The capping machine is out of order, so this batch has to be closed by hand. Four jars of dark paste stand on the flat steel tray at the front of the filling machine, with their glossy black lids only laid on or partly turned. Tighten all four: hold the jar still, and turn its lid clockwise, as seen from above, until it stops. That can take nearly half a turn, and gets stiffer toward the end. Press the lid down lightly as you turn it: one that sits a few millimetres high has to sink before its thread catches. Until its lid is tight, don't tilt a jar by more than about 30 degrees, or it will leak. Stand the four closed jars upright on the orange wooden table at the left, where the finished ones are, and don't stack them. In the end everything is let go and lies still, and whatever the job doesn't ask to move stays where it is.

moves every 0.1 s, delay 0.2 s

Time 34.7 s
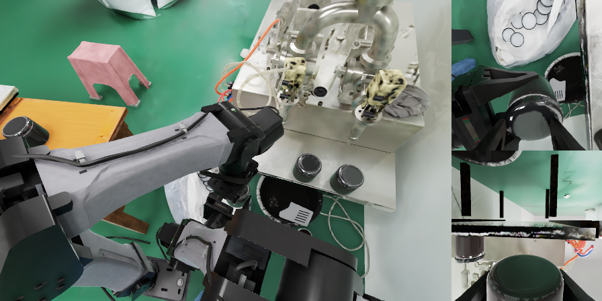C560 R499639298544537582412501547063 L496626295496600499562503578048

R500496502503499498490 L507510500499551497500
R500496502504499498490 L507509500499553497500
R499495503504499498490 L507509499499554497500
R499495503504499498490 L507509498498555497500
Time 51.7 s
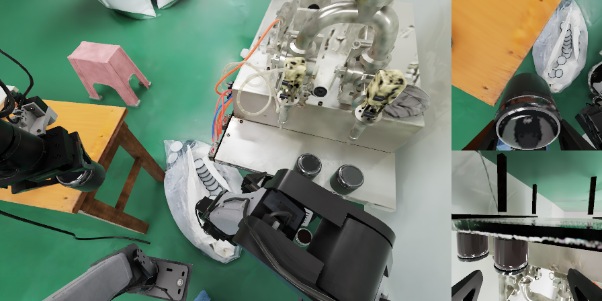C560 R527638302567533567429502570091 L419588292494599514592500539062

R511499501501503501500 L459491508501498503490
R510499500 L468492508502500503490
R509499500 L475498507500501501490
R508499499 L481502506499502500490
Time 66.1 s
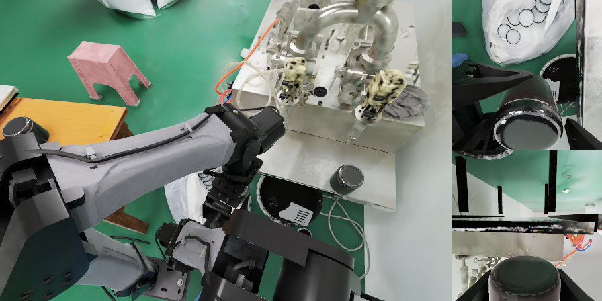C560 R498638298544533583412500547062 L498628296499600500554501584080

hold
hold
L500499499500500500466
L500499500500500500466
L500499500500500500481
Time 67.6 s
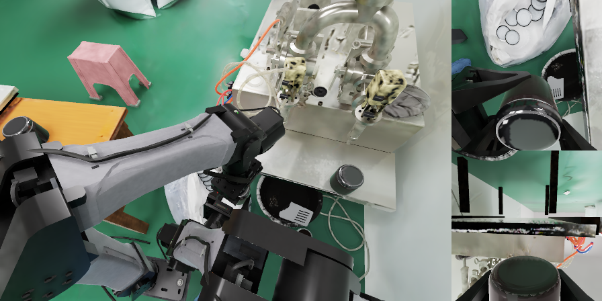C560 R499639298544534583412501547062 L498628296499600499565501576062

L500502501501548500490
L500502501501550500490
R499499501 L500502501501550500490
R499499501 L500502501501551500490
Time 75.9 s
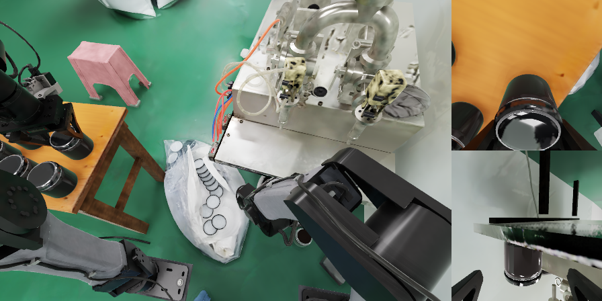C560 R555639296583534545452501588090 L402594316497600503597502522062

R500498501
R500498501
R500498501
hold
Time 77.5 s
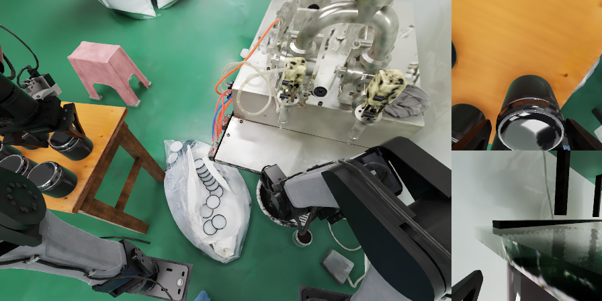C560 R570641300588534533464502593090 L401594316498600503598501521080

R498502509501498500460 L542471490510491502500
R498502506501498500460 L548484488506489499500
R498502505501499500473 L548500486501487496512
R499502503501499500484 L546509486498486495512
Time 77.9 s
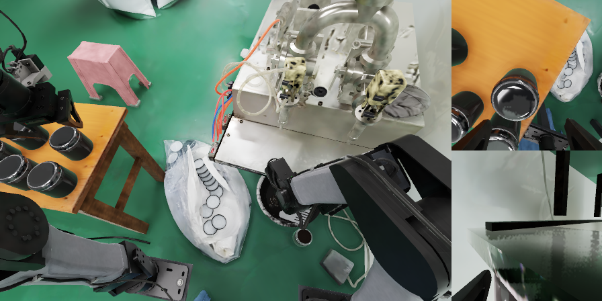C560 R571641303588534533464501593067 L408584316493599515597503525080

R495494501501500500484 L544512486497485495507
R491487499501500500484 L543512486497484496500
R477486495500497500490 L541513486496484497500
R465485493501495500490 L541513486496484497500
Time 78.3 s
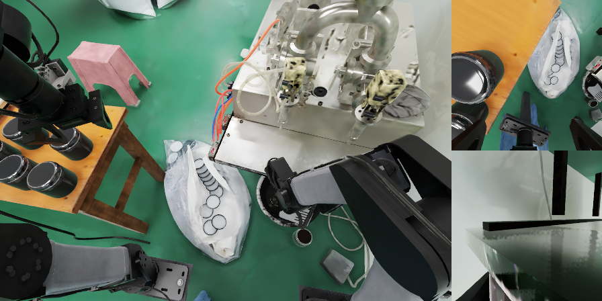C560 R571641303588533534464501593062 L423586313497599512594499533090

R456488493501490500490 L540514486495484498500
R456492491500489500490 L539514485494484499500
R460497490498488498490 L539514485495484500500
R460498492498487498490 L538515484495483501500
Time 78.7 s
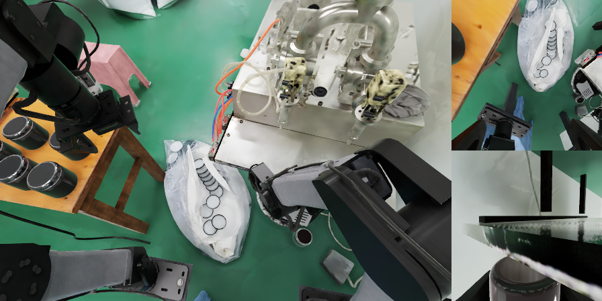C560 R560638303584534542456498590062 L437590311500600506591498542090

R459500494498487497490 L537516484497483501500
R458500495498486497490 L536516486499483501500
R458501495498486497490 L536515489501483501500
R458500495497486496490 L538514493504483501500
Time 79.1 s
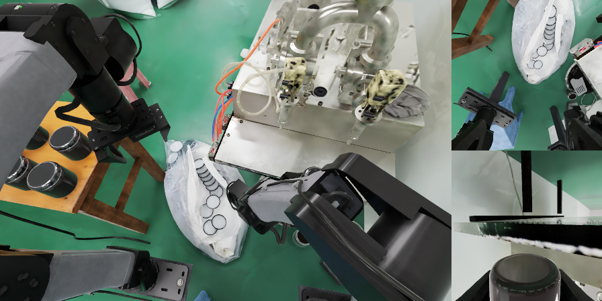C560 R546637301576534555442497582062 L451595307500600498586501551090

R458500495497486496490 L539514495505483500500
R457501496498485496490 L539516496505483500500
R458501495498485496490 L539517496505483500500
R457502496497484495490 L540518497504483500500
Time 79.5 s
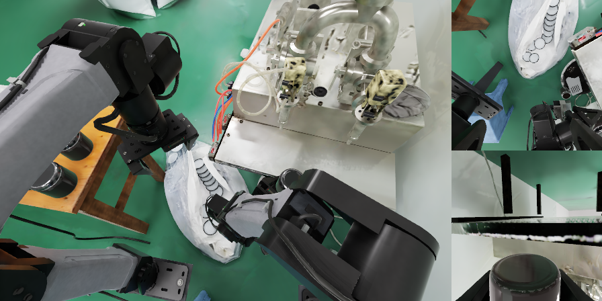C560 R533638301567534566431496573062 L462599303498600496581504559090

R454502498498484495490 L540520497503483500500
R451502499499483496490 L540522497502483500500
R454501500500485496490 L541523496501484500500
R457501500500486497490 L541522496502484500500
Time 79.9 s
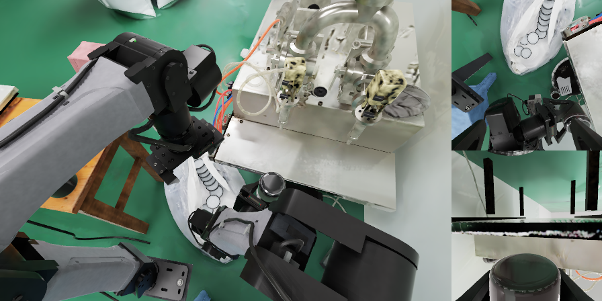C560 R518638299555535576419498559062 L476603300499600498572502569090

R464500501501490497490 L542523495502484499500
R469500501501494497490 L540521496502485499500
R477501501501496497490 L530516498502487498500
R484500499501498496490 L523517499502489498500
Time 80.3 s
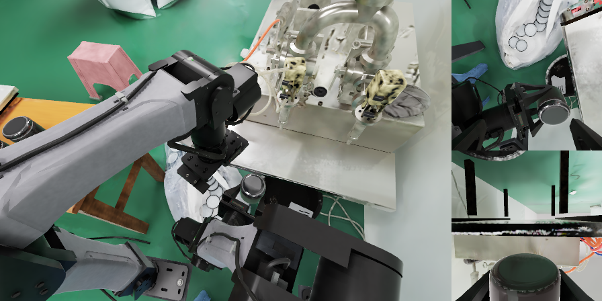C560 R507638299545536582413498549062 L488609298497600497564504576090

R490500497500498495490 L519517501502491498500
R491500497500499495490 L517519499502493498500
R492500497501499496490 L515521497501494499500
R493499497501499496490 L511519497501496500500
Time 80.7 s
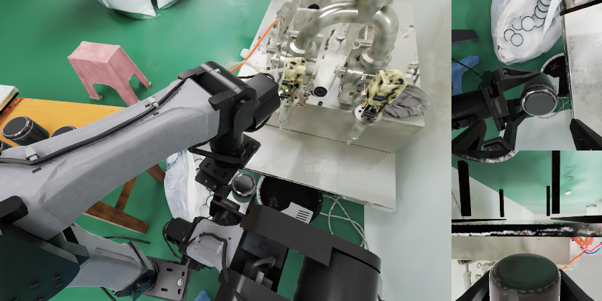C560 R502639299544536583412498547062 L495612298498600498557502582091

R494500496501499496490 L508517497500497500500
R494499496501499496490 L505517498
R494500496501499496490 L503518497
R494500497501499496490 L503519496
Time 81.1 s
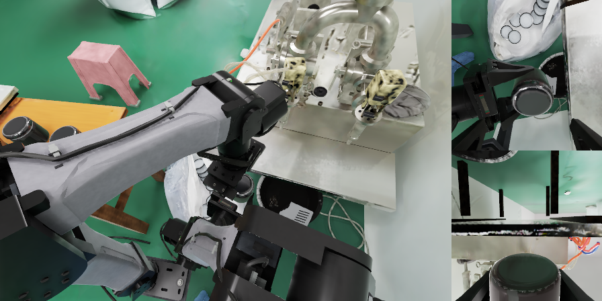C560 R501639299544536583412498547062 L498616298499600499554502584091

R494500497501499496490 L503518496
R494499497501499496490 L503516497
R495499497501499496490 L504512497
R496499497501499496490 L503510496
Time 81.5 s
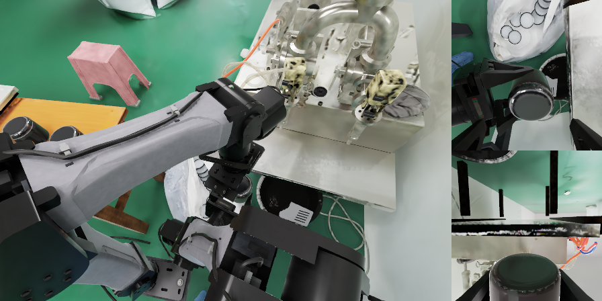C560 R500639299544535583412498548062 L497619298499600498554502584091

R497500497501499496490 L503509496
R498500497500498496490 L502509495
R497500497501498496490 L502509495
R498499497501499497490 L501508496
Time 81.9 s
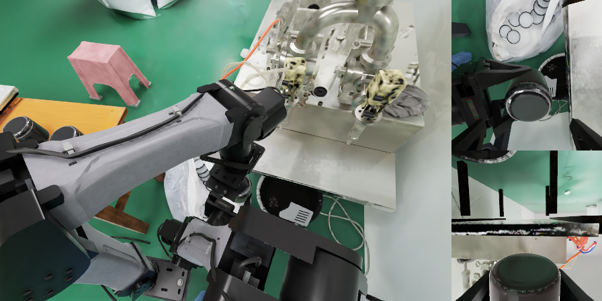C560 R499639299544535583412498548062 L498619298499600499554501584091

R499499498501499497490 L501504498
R500497500 L501502500
R501497501
R501497501
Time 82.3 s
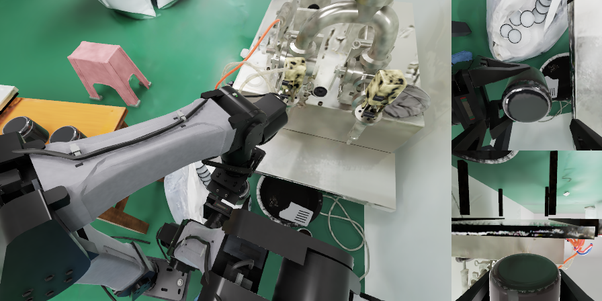C560 R498639298544535583412500547062 L498621297499600498553502584091

R500498501
hold
hold
hold
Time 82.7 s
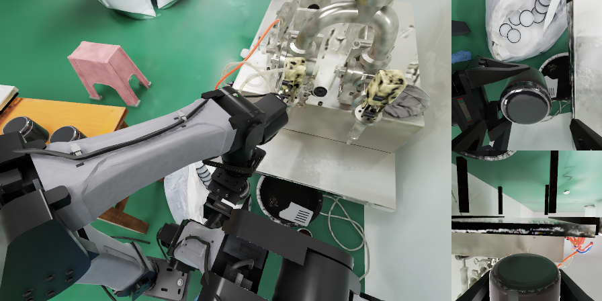C560 R499639298544533583411501546062 L498622297499600499553502585091

hold
L499504499500500500489
L498508499500500500489
L498511499500500500493
L500510501
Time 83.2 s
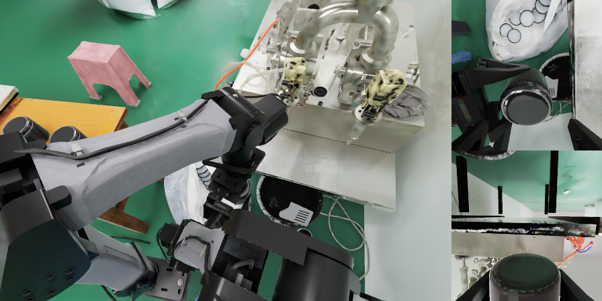C560 R499639298544533583411501546062 L498622297498600498553502585084

L502508502
L502507503
L501508503
L501507502
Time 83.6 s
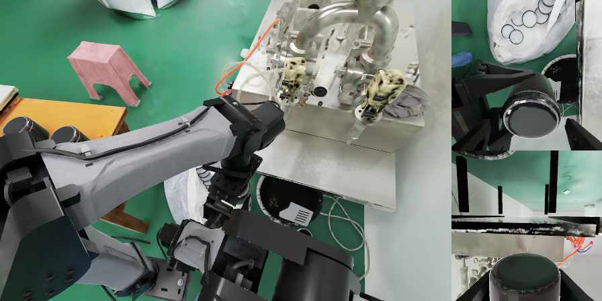C560 R499639298544533583411501546062 L497626296498600498553503585080

L501506502
L501505502
L501503502
L501502502
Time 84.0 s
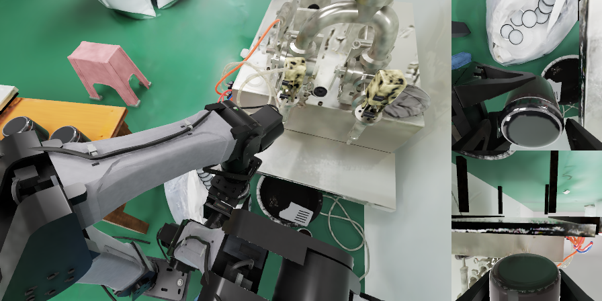C560 R499639298544533583411501546062 L497628296498600498553503585080

L501501502
L501500502
hold
hold
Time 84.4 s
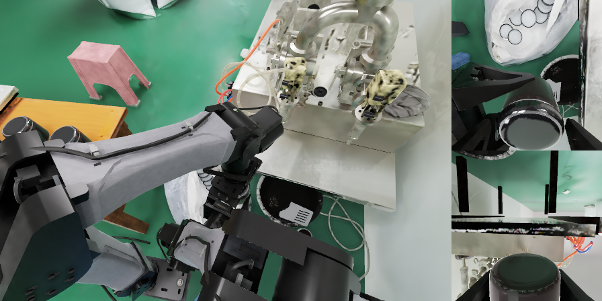C560 R499639298544533583411501546062 L497629296498600498553502585080

hold
L500500501501500499465
L500500501501500499465
L500500501500500500482
L499499500500500500484
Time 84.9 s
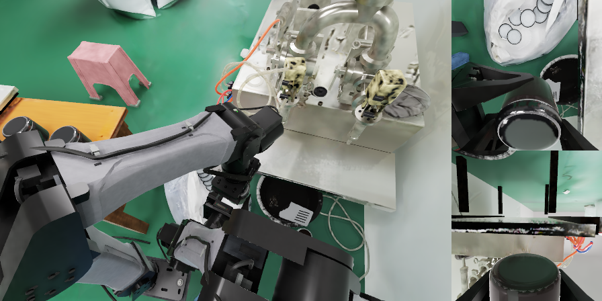C560 R499639298544533583411501546062 L498629297499600499553502585063

L499499500500500500484
L499499500500500500484
L499501500500503500490
L499502500500506500490
L499503499500514500490
L499503499500521500490
L499503500500532500490
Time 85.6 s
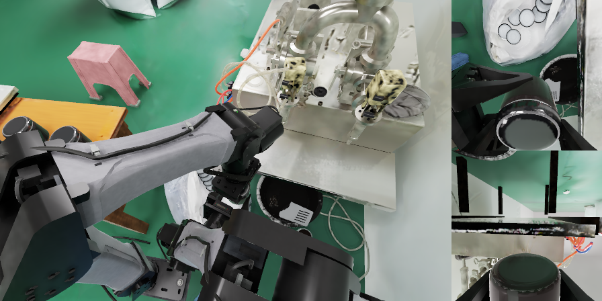C560 R499639298544534583411501546062 L498629297499600499555502583062

L499502500500540500490
R500498501 L499502500500546500490
R500498501 L499501500500549500490
R500498501 L499501500500551501490
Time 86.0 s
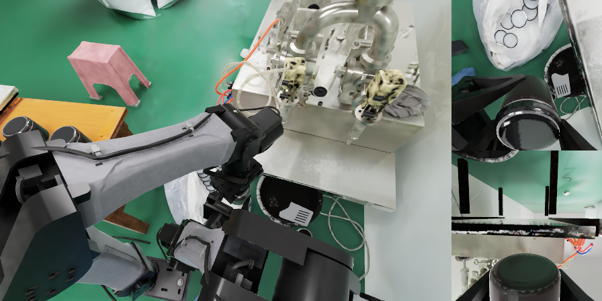C560 R499639298544534583412501547062 L498629297499600499576501565062

R500498501 L499501500500552501490
R500498501 L499501500500553501490
R500498501 L498501500500553501490
R500498501 L499501500500554501490
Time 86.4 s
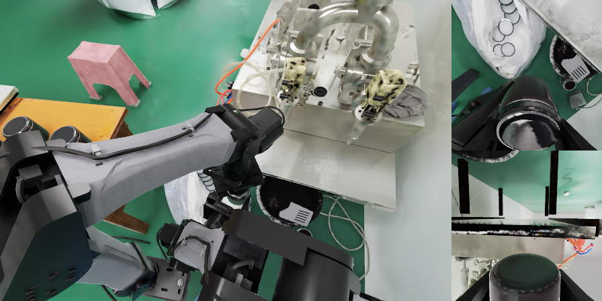C560 R499639298544535583412501547062 L498629297499600499597501524062

R500498501 L499501500500554501490
R500498501 L498501500500554501490
R500498500 L498501500500554501490
R500498500 L499501500500554501490
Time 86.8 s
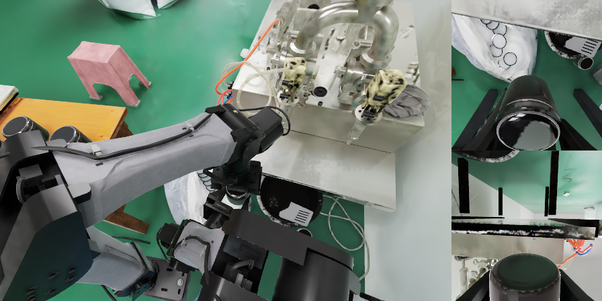C560 R499639298544535583411502546062 L498629297499600500597500477062

R500498500 L499501500501555501490
R500498501 L500500500500500500490
R499498500 L500500500500500500490
R499498499
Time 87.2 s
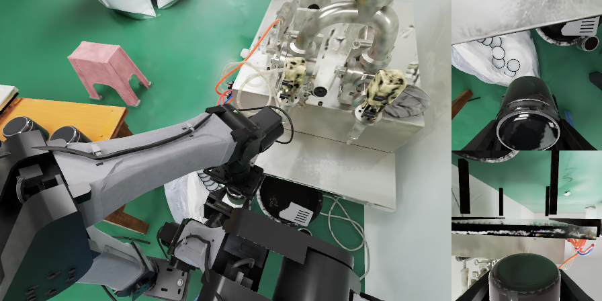C560 R499639299545535583412501547062 L499630298500600500586500449062

R499498499
R499498499 L499501499500505501490
R499498499 L499502499500511501490
L499502500500516501490
L499502500500520501490
L499502500500524501490
L500500500500500500490
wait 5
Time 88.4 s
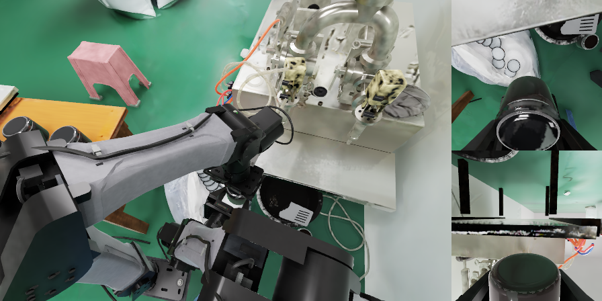C560 R499639298544534583412501547062 L498630298500600500586500448062

R500499501500500500530
R500499501500500500530
R501503500498501501522
R504513498492503503500 L502498503
R505517496489504504500 L503498503
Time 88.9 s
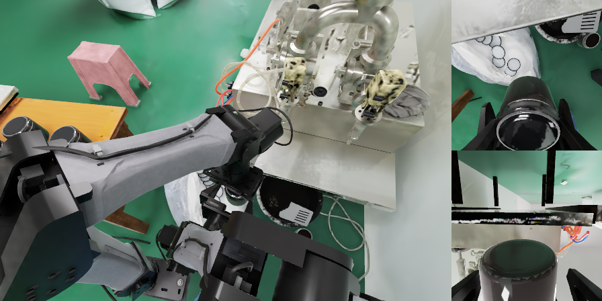C560 R497635299542525587410500544090 L498630297500600499586500448062

R505517496489504504500 L503498503
R504517495489504504500 L503498502
R503516495490503504500 L503498502
R503515496491503504500 L503486502
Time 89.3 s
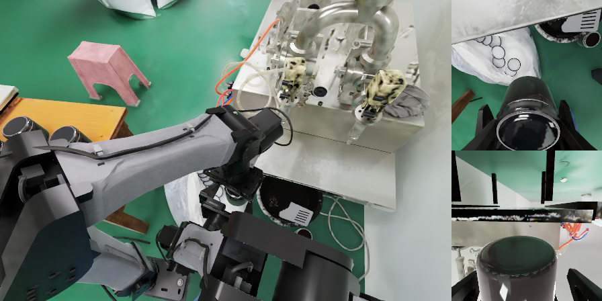C560 R497635299542524587410500543090 L498630297500600499585500447062

R502512496492503503500 L502474502
R502510497494502503500 L502460502
R502507498496502502500 L499450500
R501504500497501501500 L494451496
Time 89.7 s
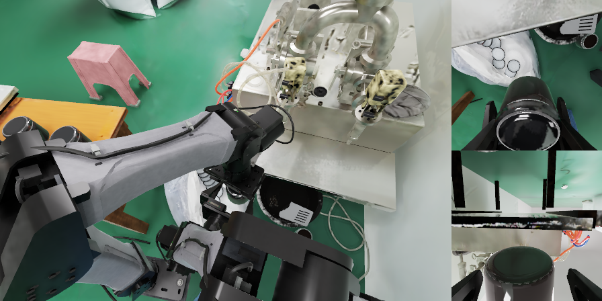C560 R498637298543530585411501545090 L499628298501600501585499447062

L480455497
L467458500499500503490
L467466500
R499499500 L462467504
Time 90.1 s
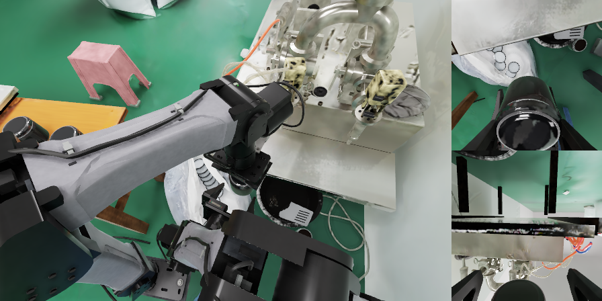C560 R499639298544534583411501546090 L500617300502600501584499446062

R499498500 L460468506502500501490
R499499500 L455468510
R499499500 L453467512503501501490
L453467512503502501490
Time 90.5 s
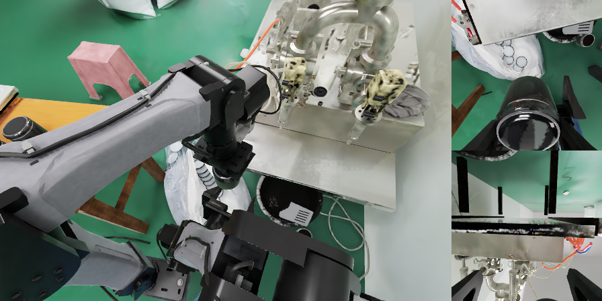C560 R498639298544534583411501546090 L491611303500600500585500448062

L453468511503502501490
L453469510503503502490
L453469509503503502490
L453469508503503502490
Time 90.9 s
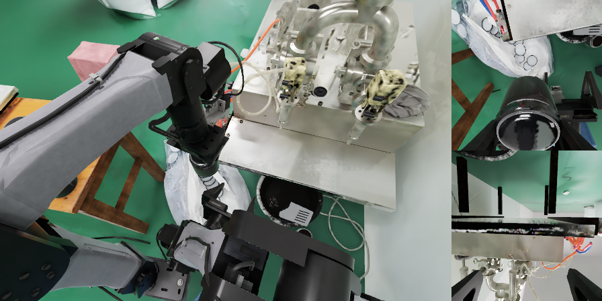C560 R498639298544534583411501546090 L479606309501600501586500449062

L453469508503503502490
L454469507503503502490
L455470506503503502490
L456472506503503502490
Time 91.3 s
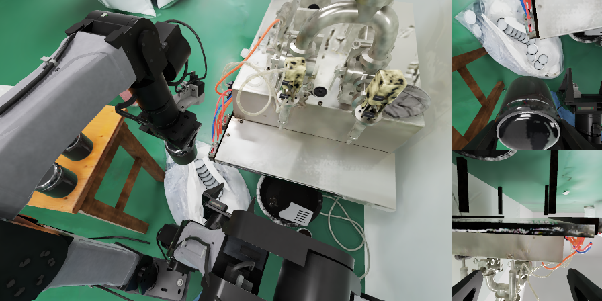C560 R498639298544534583411501546090 L464600316500600503587501450062

L456474506502503502490
L457476507503503502490
L458478508503503503490
L459481509504503503490
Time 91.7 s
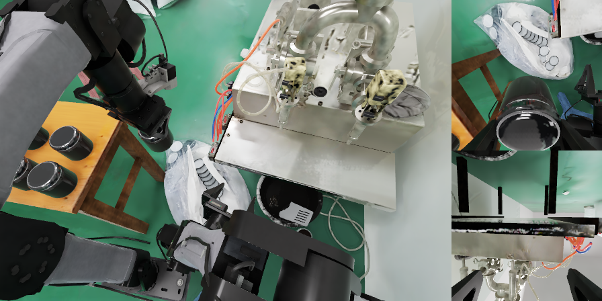C560 R498639298544534583411501546090 L451593321501600508587504450062

L459482510504503503490
L459485511503503503490
L459488512502503503490
L460492512501503503490
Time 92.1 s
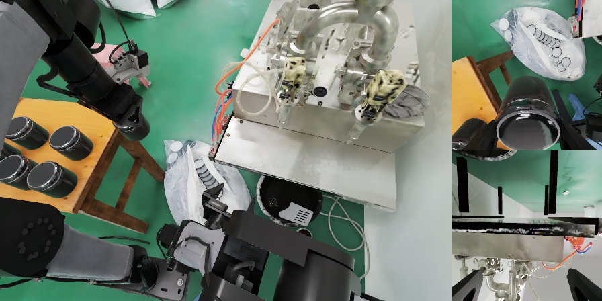C560 R498639298544534583411501546090 L437588325499599514587508451062

L460494512501502502490
L460494512501502502490
L460493512502502502490
L463494512502502502490
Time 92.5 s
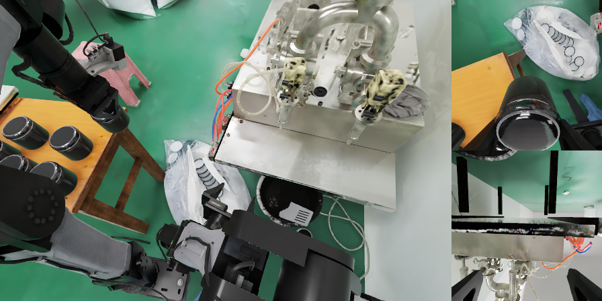C560 R498639298544534583411501546090 L424587331496599515586511450062

L467494510502502501490
L476494507
L483500504500502500490
L490505501498501498490
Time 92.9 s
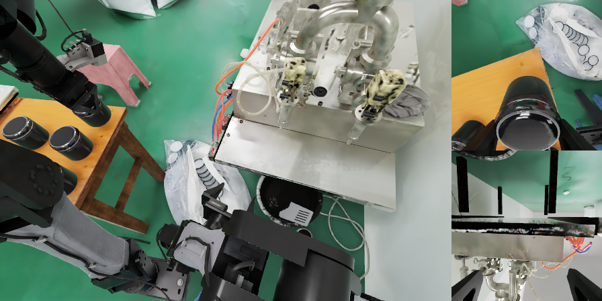C560 R498639298544534583411501546090 L411587336494598517586514450062

L492507500497501498490
L492507501497500498490
L493504501
L495499500
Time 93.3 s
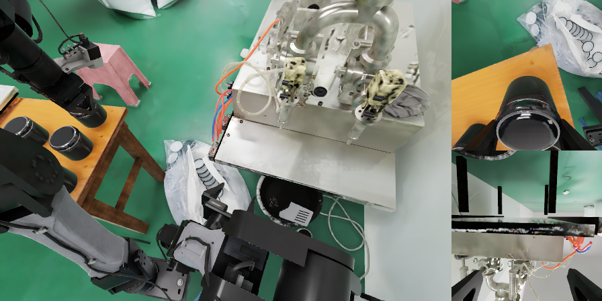C560 R498639298544533583411501546090 L408591337494599514585512448062

L497498499500499498490
L498500499
L498503499499499498490
L499504499
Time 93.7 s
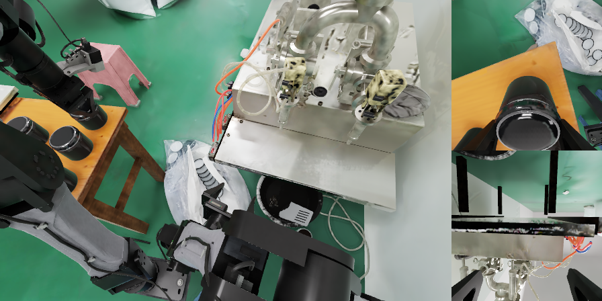C560 R498639298544533583411501546090 L406593337495599511585510448062

L499503499
L499502498
L499502498
L499502497
